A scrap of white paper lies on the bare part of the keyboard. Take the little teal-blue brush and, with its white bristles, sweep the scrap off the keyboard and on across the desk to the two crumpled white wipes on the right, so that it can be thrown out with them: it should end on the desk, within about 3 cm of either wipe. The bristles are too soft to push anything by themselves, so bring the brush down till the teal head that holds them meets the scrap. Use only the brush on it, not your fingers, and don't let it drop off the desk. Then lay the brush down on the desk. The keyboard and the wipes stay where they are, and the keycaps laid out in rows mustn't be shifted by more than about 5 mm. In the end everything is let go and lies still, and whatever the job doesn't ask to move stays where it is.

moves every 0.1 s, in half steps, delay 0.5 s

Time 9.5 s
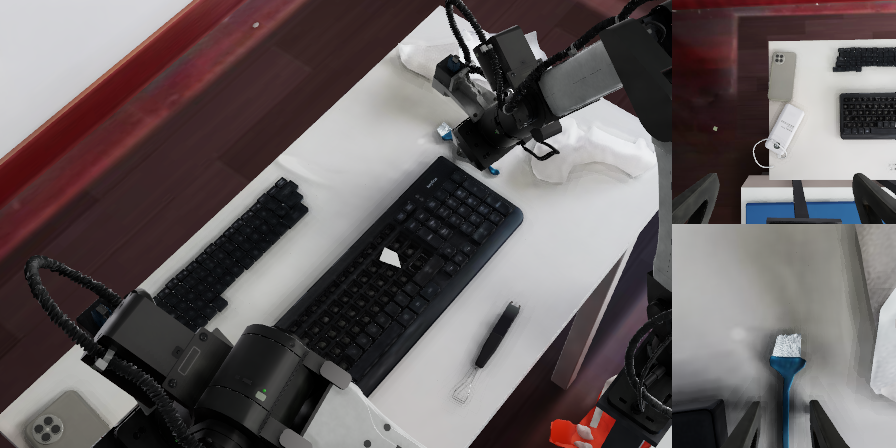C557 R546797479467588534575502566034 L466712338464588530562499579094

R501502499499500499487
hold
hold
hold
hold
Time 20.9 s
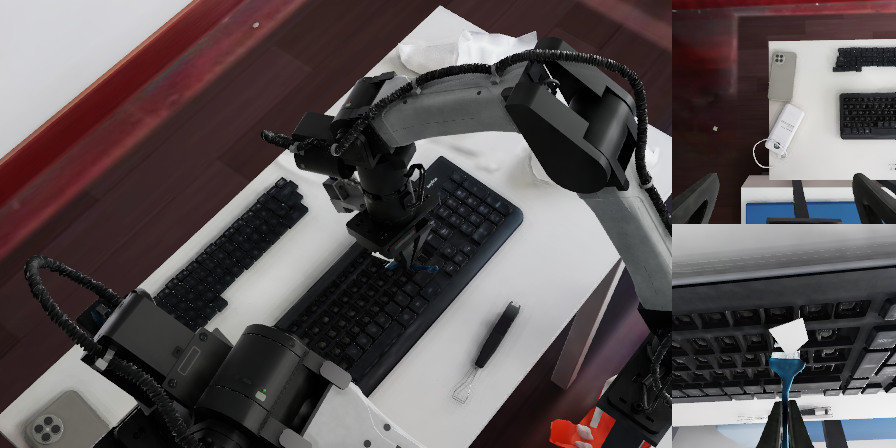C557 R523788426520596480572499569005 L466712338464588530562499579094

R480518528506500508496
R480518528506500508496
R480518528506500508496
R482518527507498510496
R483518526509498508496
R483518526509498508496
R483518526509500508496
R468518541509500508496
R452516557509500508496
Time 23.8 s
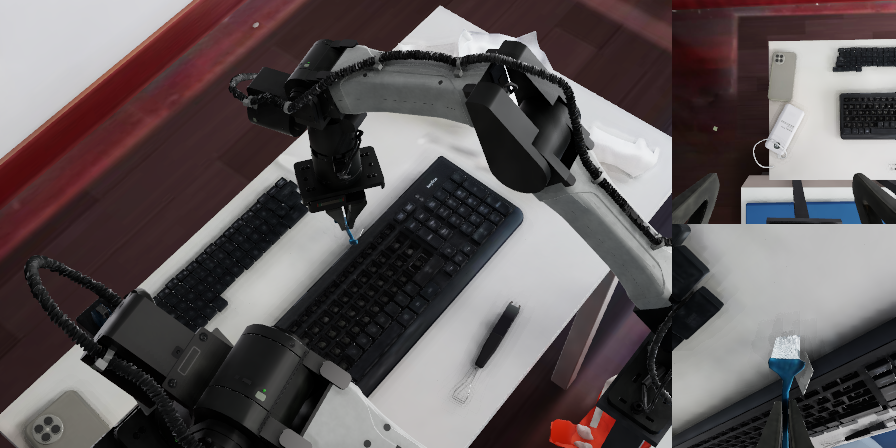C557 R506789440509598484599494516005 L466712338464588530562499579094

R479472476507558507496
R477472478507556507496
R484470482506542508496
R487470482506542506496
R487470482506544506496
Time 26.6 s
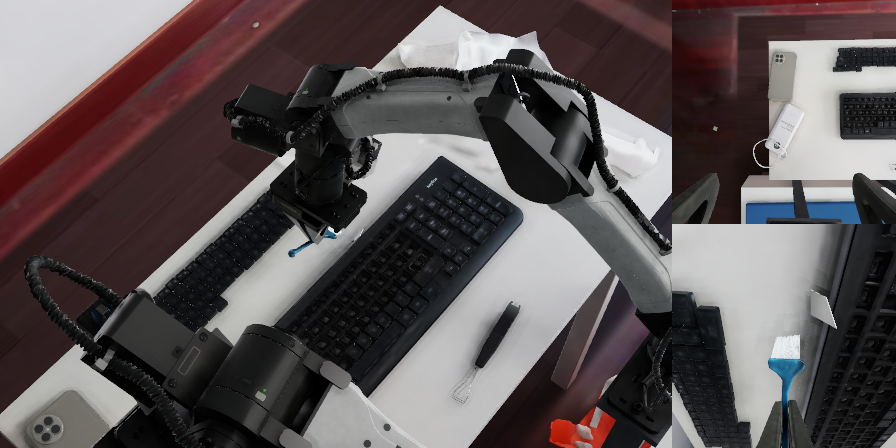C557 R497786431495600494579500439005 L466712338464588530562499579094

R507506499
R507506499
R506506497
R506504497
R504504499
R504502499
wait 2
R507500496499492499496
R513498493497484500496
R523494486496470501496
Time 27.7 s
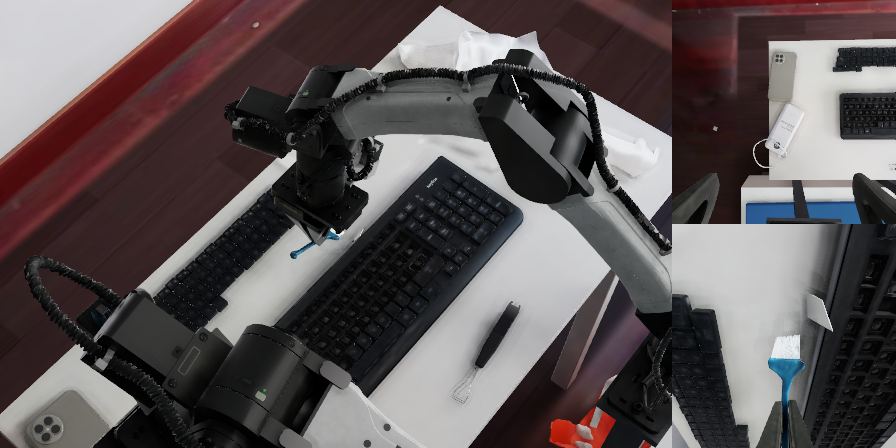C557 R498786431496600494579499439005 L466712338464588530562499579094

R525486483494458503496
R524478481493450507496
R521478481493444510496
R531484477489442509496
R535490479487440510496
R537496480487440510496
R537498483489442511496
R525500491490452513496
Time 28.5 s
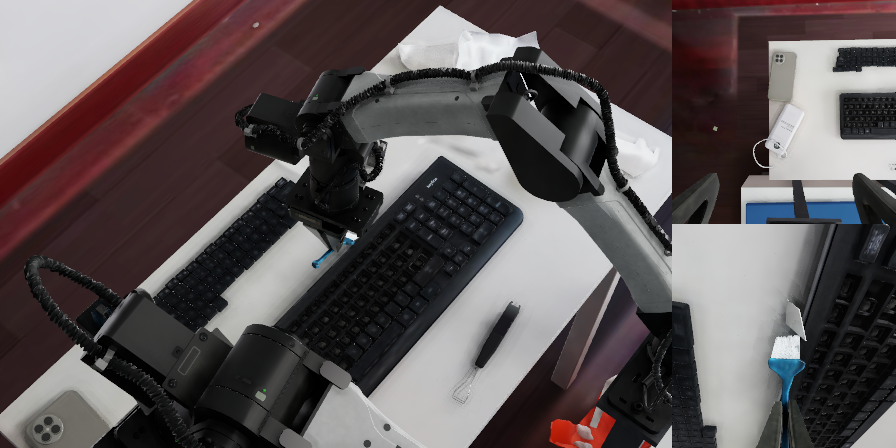C557 R504786429500600492589496454005 L466712338464588530562499579094

R514502497490460513496
R500510506493474513496
R493518510493484513496
R485518518494490511496
R476514524496494510496
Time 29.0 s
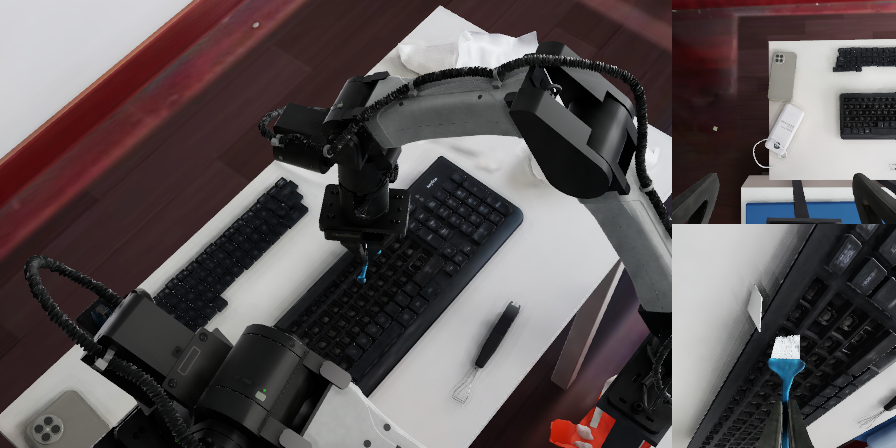C557 R514786425505599487599494486005 L466712338464588530562499579094

R470512530494496509496
R463510534496496507496
R461512537494496506496
R468516533493496501496
R475516528490496499496
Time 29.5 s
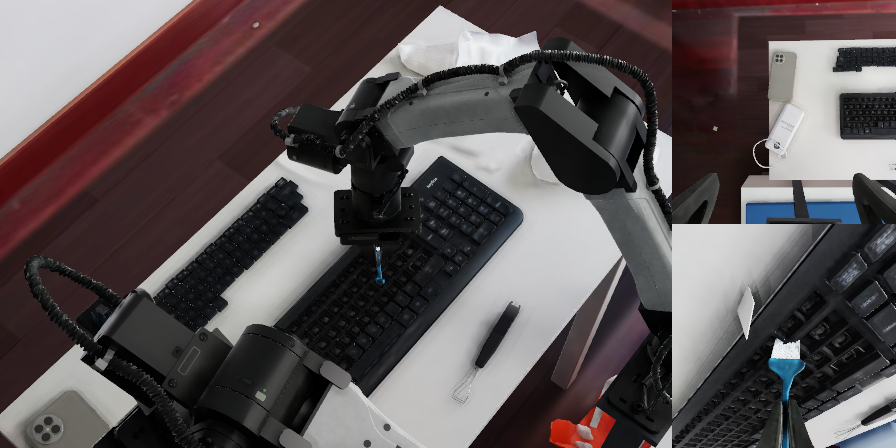C557 R516788426504599485600496499005 L466712338464588530562499579094

R480516528490496496496
R482514527490498496496
R482512524489498494496
R486508511490508496496
R490504499491518494496
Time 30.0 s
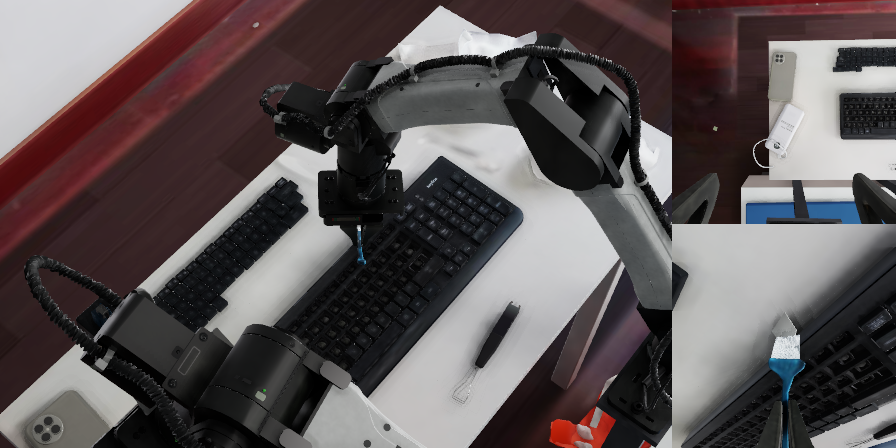C557 R510787433499599488600501500005 L466712338464588530562499579094

R490500487493532493496
R482494485494544494496
R476496482497552497496
R474504478499554496496
R474508478499554496496
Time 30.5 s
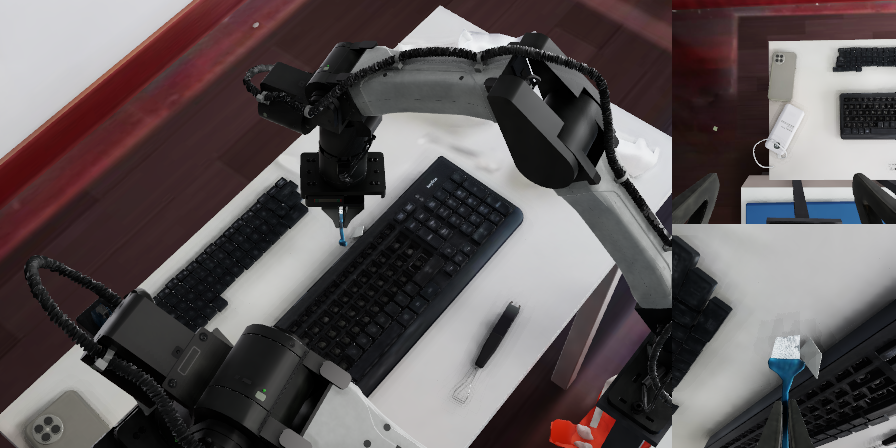C557 R505787439498599488600502498005 L466712338464588530562499579094

R474508483501550499496
R476508490503542500496
R475510495506540500496
R475510495506538500496
R476510496504534501496
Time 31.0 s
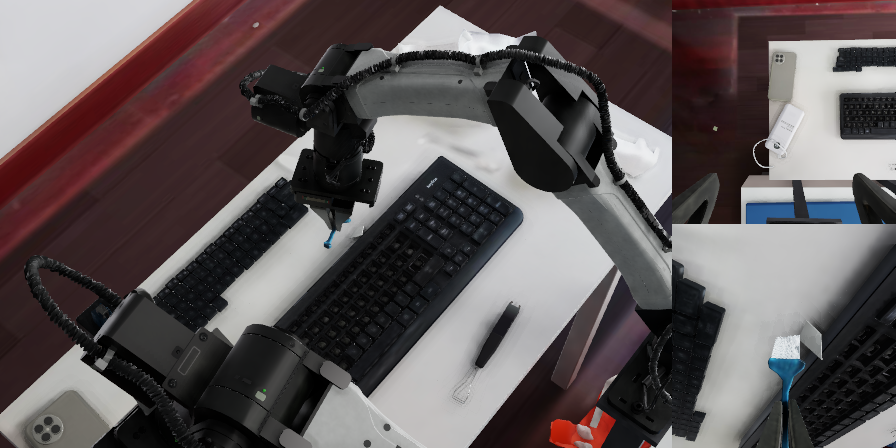C557 R503785435498599489596499472005 L466712338464588530562499579094

R479510499504528501496
R479512502504524501496
R483512503504516501496
R483510503501510501496
R486512503
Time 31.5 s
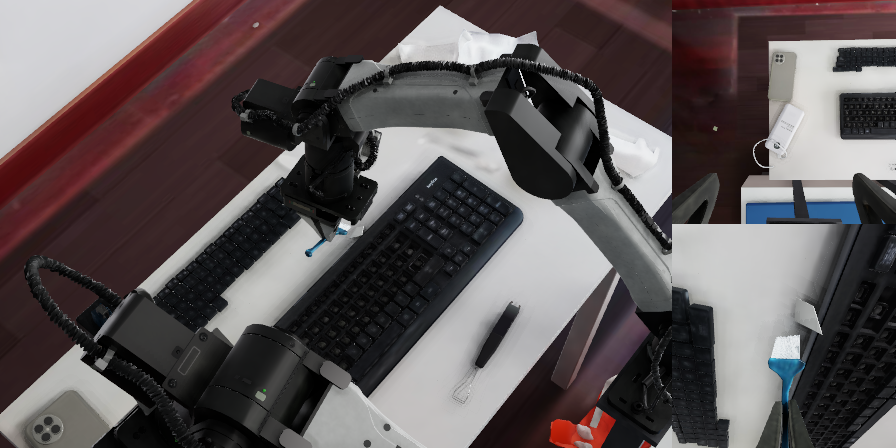C557 R501785431497600491586498449005 L466712338464588530562499579094

R487510504
R487510504
R487510504
R487510504
R487510504
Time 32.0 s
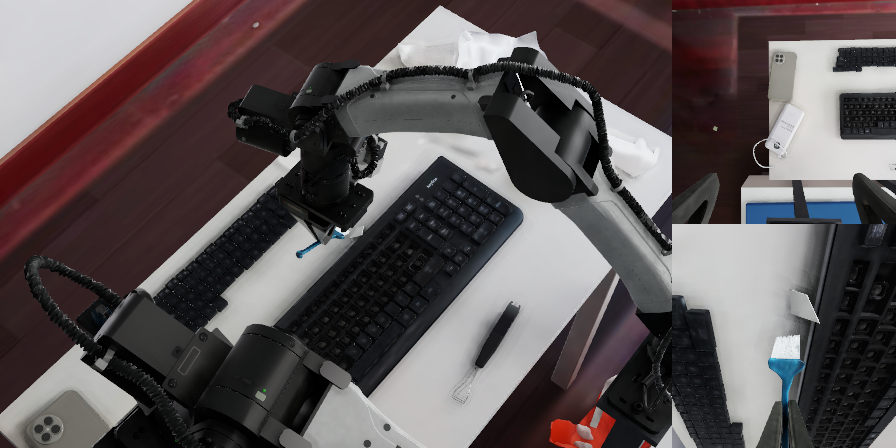C557 R499785430497600493580498440005 L466712338464588530562499579094

R487510504
R487512504
R492512503
R497510500
R499504499
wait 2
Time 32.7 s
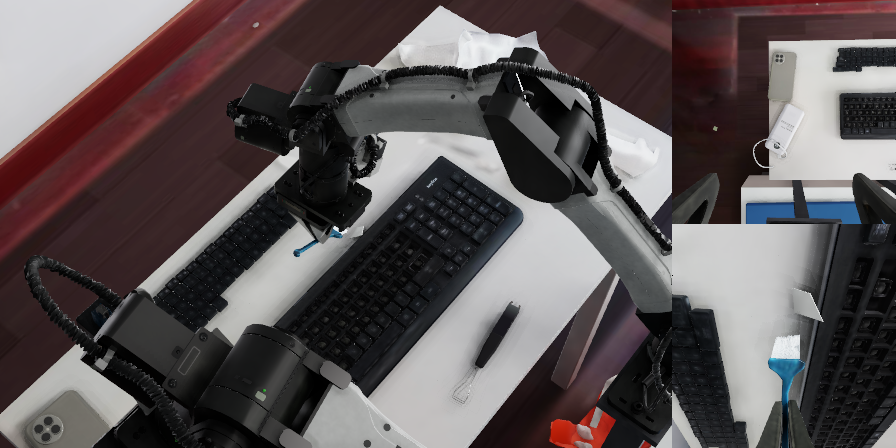C557 R498785430496600494579499439005 L466712338464588530562499579094

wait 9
R504500504
R510500507
R511500508
R517500511
R524500513
R526500511
R531500514
R531494517
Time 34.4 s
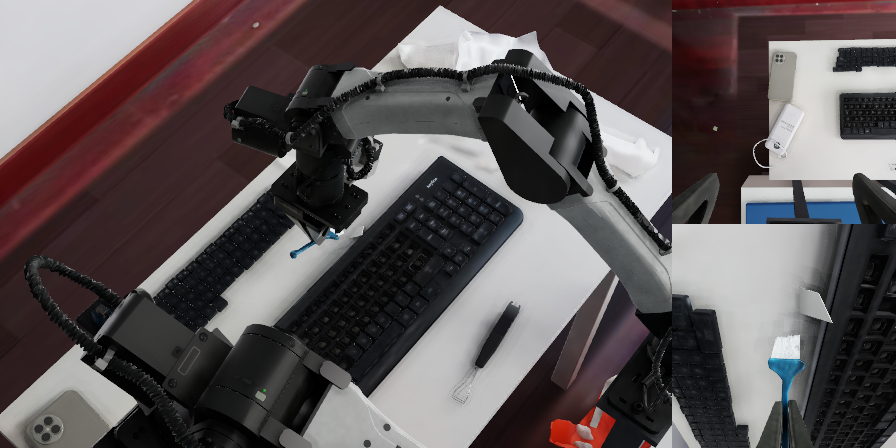C557 R498786431496600494579499439005 L466712338464588530562499579094

R530492515
R530486515
R527482515
R526478514
R524476515
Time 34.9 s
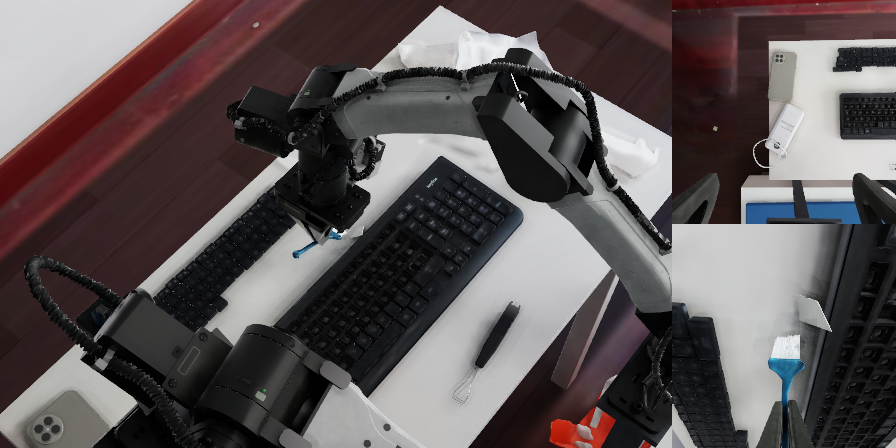C557 R499788432496600493579499439005 L466712338464588530562499579094

R526474517503498506496
R524472515503498506496
R520474514503498506496
R514480511503498506496
R514482508503498506496
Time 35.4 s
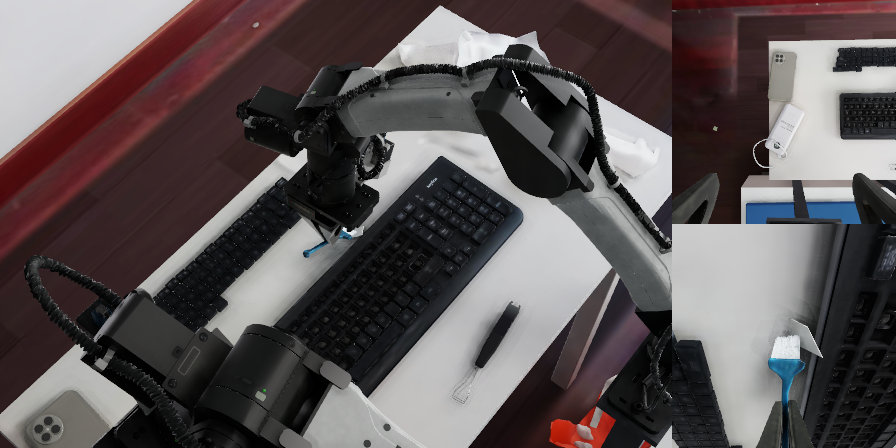C557 R502790433498600492579497438005 L466712338464588530562499579094

R516484507
R516486507
R513484507
R513484507
R513486507
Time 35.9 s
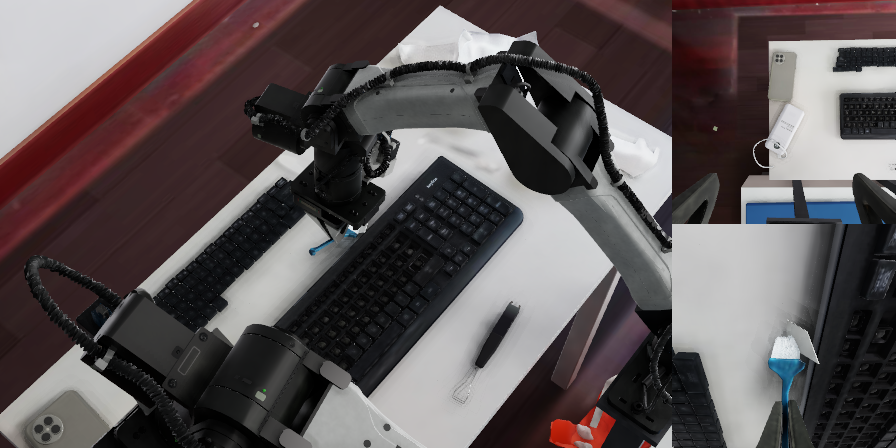C557 R504791434498600493579497438005 L466712338464588530562499579094

R514486506
R516490504
R516496504
R516496504
R518502504
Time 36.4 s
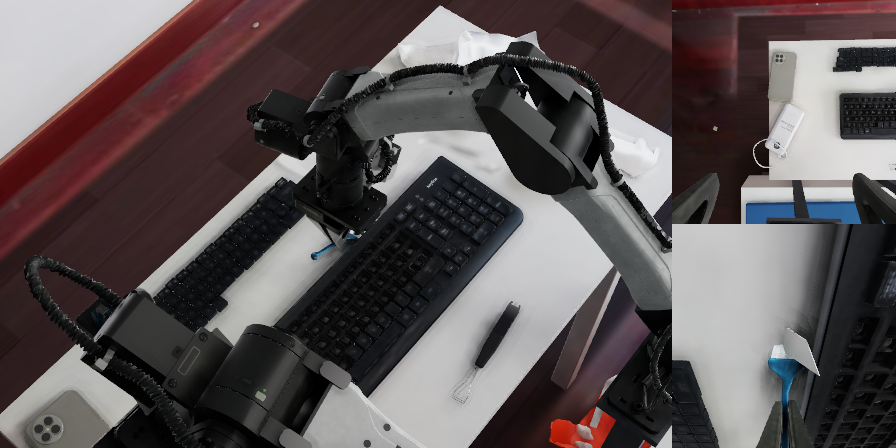C557 R504793434498600493579497438005 L466712338464588530562499579094

R500500500500500500496
hold
hold
R504500504
R506490503
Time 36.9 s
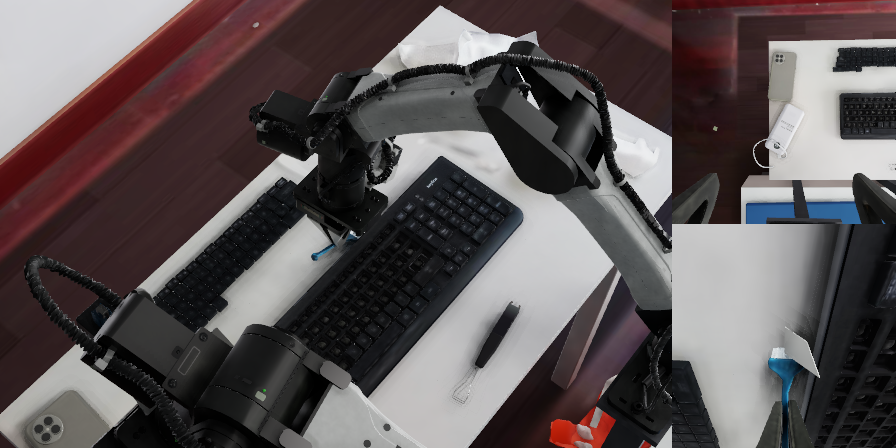C557 R504794434496600493579499438005 L466712338464588530562499579094

R504480504
R497476497
R497478489
R506484483497500494496
R508494477497500492496
R510498476496500490496
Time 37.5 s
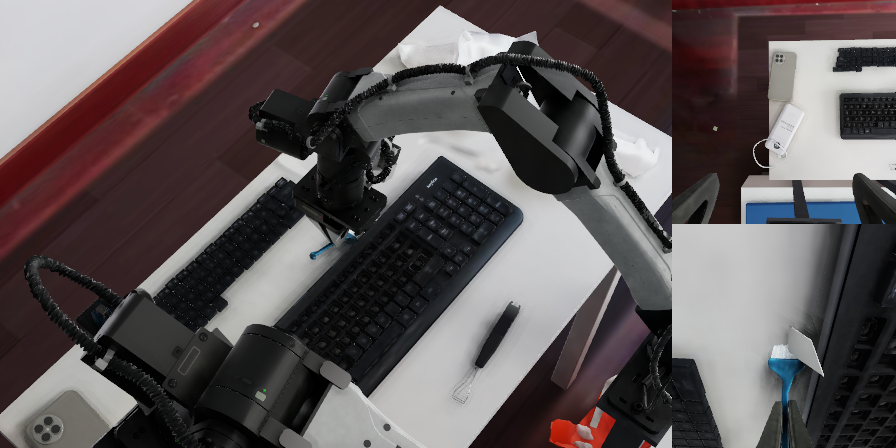C557 R503793435495600494579500438005 L466712338464588530562499579094

R506498477497502492496
R507500479496502493496
R508500480497502492496
R508500480497500492496
R510500484497500492496
